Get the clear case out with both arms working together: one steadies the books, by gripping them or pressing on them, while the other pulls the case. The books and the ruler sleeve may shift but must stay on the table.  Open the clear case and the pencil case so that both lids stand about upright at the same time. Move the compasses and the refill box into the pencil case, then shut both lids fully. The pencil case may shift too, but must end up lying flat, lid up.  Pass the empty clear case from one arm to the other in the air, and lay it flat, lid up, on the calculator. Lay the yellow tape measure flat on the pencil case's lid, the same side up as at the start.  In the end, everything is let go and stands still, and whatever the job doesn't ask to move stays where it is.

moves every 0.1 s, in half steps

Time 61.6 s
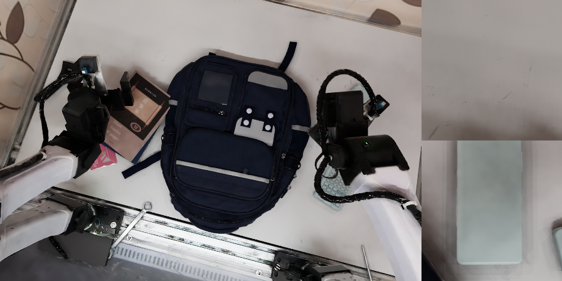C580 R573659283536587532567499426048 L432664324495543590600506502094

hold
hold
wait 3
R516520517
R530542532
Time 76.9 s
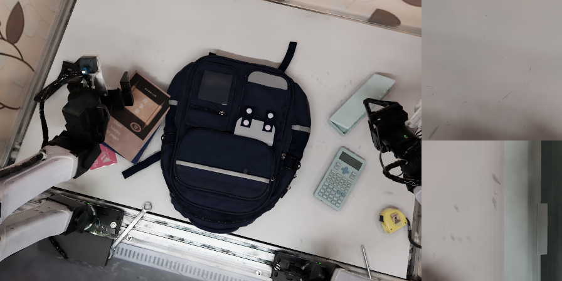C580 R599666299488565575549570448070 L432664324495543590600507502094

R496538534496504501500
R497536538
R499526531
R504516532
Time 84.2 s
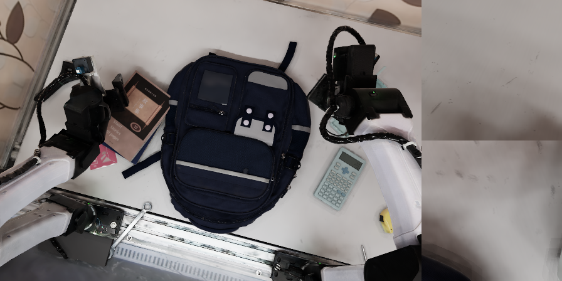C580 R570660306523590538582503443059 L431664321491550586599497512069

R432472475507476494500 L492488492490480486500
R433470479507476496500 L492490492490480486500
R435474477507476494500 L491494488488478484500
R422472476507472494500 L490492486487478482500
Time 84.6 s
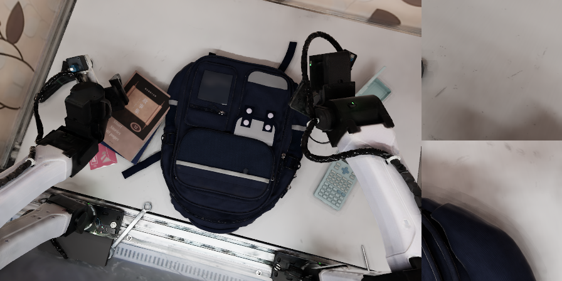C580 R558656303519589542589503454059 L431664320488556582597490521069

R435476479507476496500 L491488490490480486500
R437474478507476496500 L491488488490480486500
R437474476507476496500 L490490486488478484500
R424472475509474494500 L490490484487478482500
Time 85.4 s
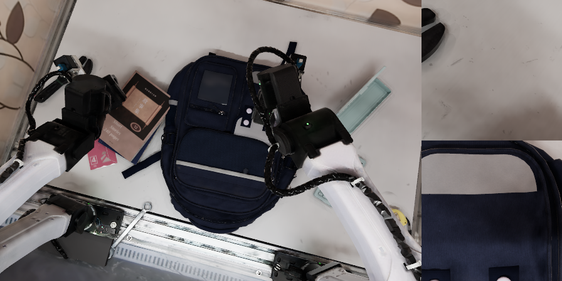C580 R535652299510587549597502477059 L429663316484566573590479539069

R436468481509478496500 L491488488490482486500
R433466486512476497500 L492488485490482486500
R434466490512476497500 L494492483488480484500
R421466489512472497500 L493490481485478481500
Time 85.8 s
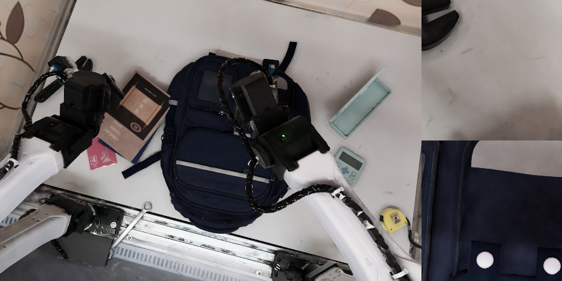C580 R523651296505585552599501490059 L429662315483570569584474547069

R430468492512476497500 L494490485488482484500
R431480494510474498500 L491492482486482483500
R429494497508470498500 L488496478483478482500
R423500498508468498500 L490494478485478479500
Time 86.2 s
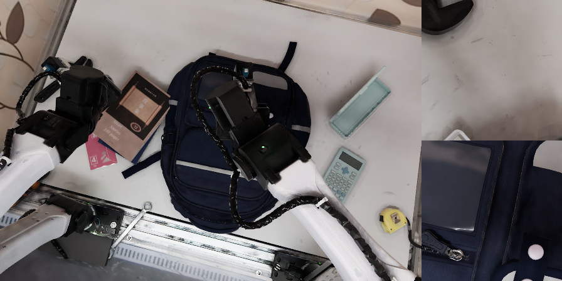C580 R512649294499584554600500503059 L428661313483575564577470556069

R409506498509462502500 L492492477484476477500
R403506499509458504500 L491496473480476478500
R410504502510460506500 L489494474481476480500
R406508503508458508500 L491496473480476478500
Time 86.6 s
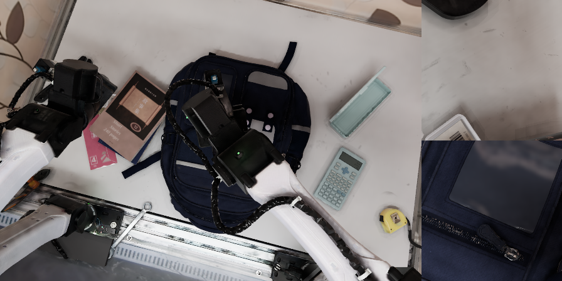C580 R501652293490583555598498520059 L428660312485580557567466566069

R400510502508456508500 L490500469478476479500
R402508503508458508500 L491502471478478479500
R397510501510456508500 L493502471478476479500
R395510499511454510500 L492502469476476477500
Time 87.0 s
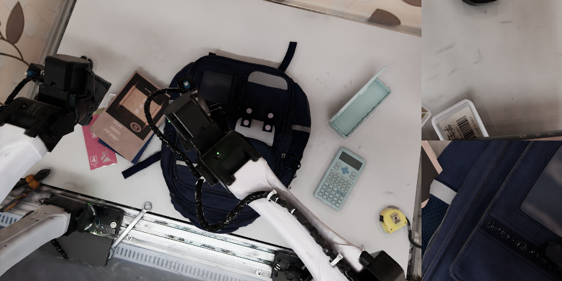C580 R488656293480583552593499538059 L427659309488585551555463575069

R401506500511458510500 L494504468476478479500
R397508501509456510500 L494502468476478479500
R395506499509454510500 L496502466476476477500
R401504498509456510500 L494502468476478479500
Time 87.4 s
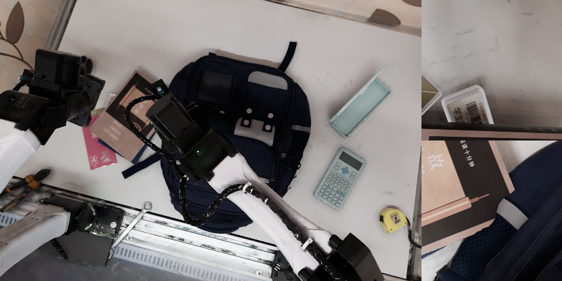C580 R476660293469582549584499554059 L426658307492590543542464583069

R401512498509454510500 L494500468476476477500
R401516498509454510500 L496502466476476477500
R405516501509458510500 L496500468476478479500
R420520503509468510500 L499502471480486484500
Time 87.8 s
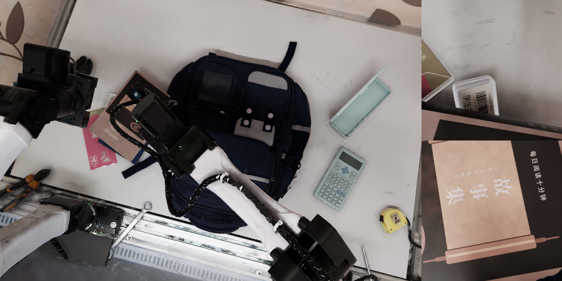C580 R464666293460581544573499568059 L425657305497593537529466589069

R434518506506478509500 L500504475483492490500
R444514508506486509500 L501504479488496495500
R451508510506490509500 L500504482489496497500
R458504506504490509500 L498502484489498499500
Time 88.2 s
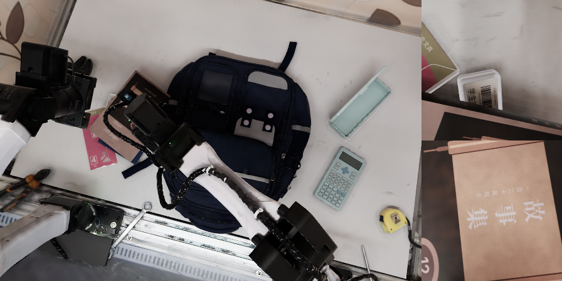C580 R459671295458580542570499571059 L425658304499594534526467591069

R462502503504492509500 L498502484489498499500
R464500505504492509500 L499502486492498500500
R464500503504492509500 L498500490
R464500503504492509500 L499500494
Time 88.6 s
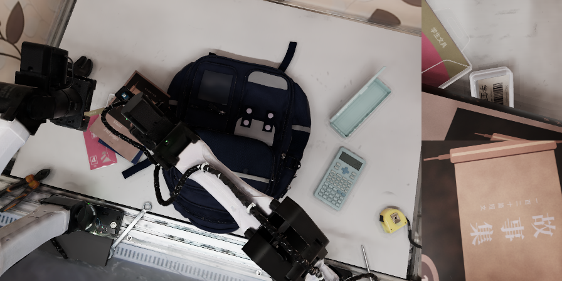C580 R457673296458580542570499571059 L425658302499595531526471592069

R465502500504492507500
R469498499504492507500
R473494498504494507500
R477490497504494507500
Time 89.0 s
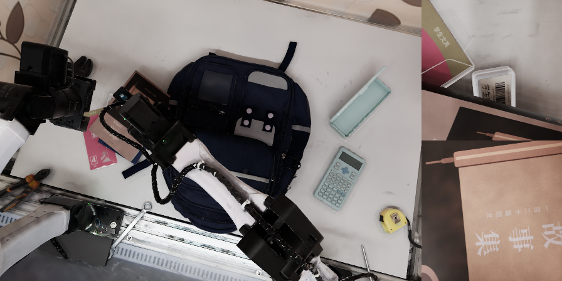C580 R455674296458580542570499572059 L425658302499595530525471592069

R477488497504494509500
R477488497504494509500
R477488497504494507500
R481492497501494506500
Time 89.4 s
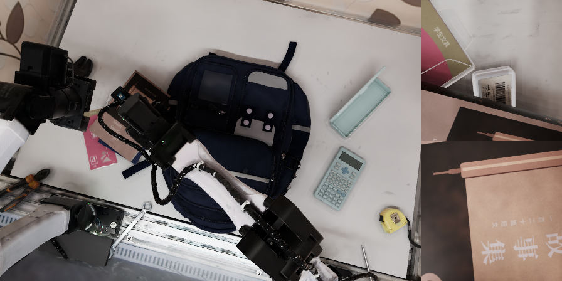C580 R454673296456579543569499572059 L425658302499595530525471592069

R487494497501496504500
R494496499
hold
hold
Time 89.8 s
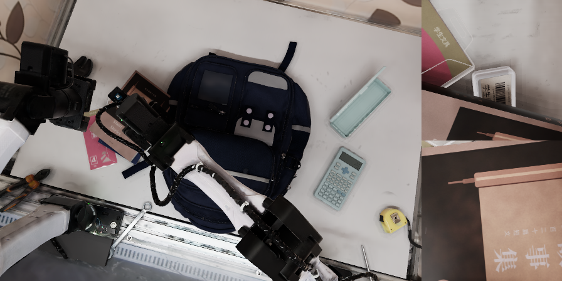C580 R452673296454578542568500573059 L425658302499595530525471592069

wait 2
L492522518491502488500
L483546533478504479500
L480564546470508468500
L489568548468514463500
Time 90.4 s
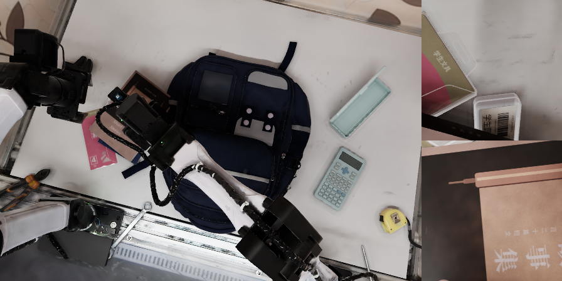C580 R452673296454578542568500574059 L420666307506598517520482596069

L498562544472516462500
L503558536474516463500
L510540514481514472500
L516538496481512480500
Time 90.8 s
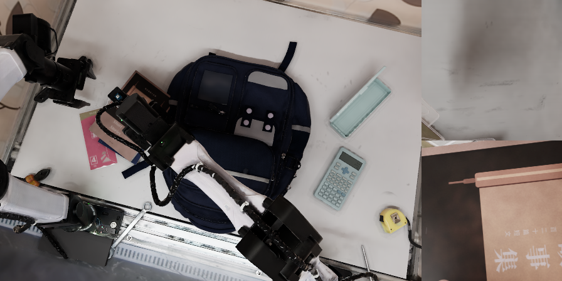C580 R452673296454578542568500574059 L418675315520598506521490597069

L518534483480510486500
L516538482479508489500
L516538480479506491500
L517532477482506492500
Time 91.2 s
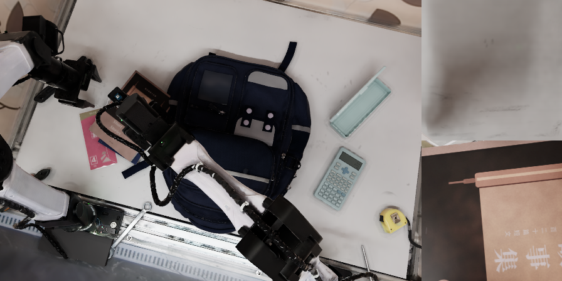C580 R452673296454578542568500574059 L419681316524597499524496597069

L515522478484504494500
L521514478486504495500
L523508478488504495500
L529504476490502494500
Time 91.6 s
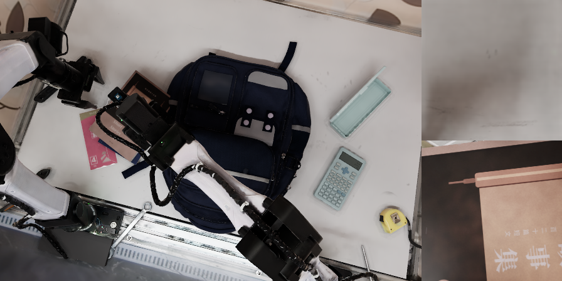C580 R452673296454578542568500574059 L420683315524597496525498597069

L531504476490502494500
L527504475491500496500
L521504476491500496500
L515504476491500496500
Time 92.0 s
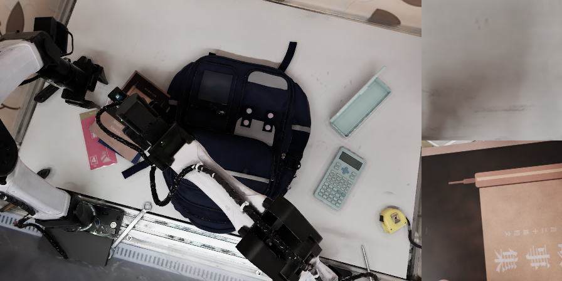C580 R452673296454578542568500574059 L422683315524597495526498597069

L513504476493498496500
L513504476493500496500
L513504476493500496500
L511504477493500496500
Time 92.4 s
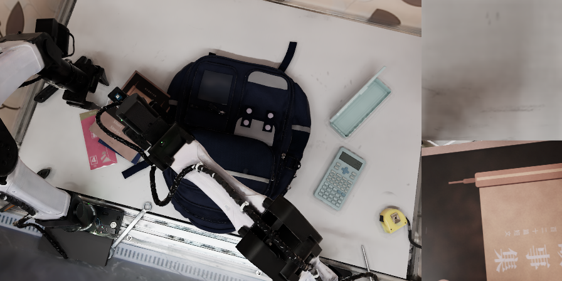C580 R452673296454578542568500574059 L423684314525597494525499597069

L508500484493500498500
L503498489
L502496491
L501496496
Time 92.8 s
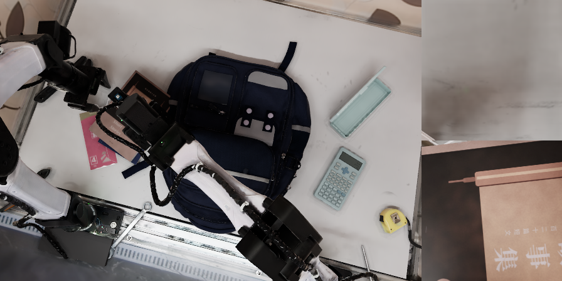C580 R452673296454578542568500574059 L423684313526596492525501597069

L500498498
hold
hold
L507498502502500500495
